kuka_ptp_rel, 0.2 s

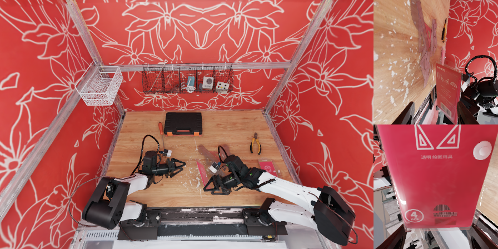R joints 44 66 30 -17 -48 51, 96 -42 120, -22 81 -54, 5 -54 -84, 80. L joints -16 77 16 28 55 -63, 225 98 109, 25 -92 -30, 9 -29 95, 55. Camera -131 61 897, 64 1 -77, -1 -100 -2

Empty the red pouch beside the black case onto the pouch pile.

R: PTP_REL {A1 -0.20, A2 0.03, A3 0.20, A4 -0.40, A5 -0.14, A6 -0.27}
R: GRIP(77.4)
L: GRIP(54.6)
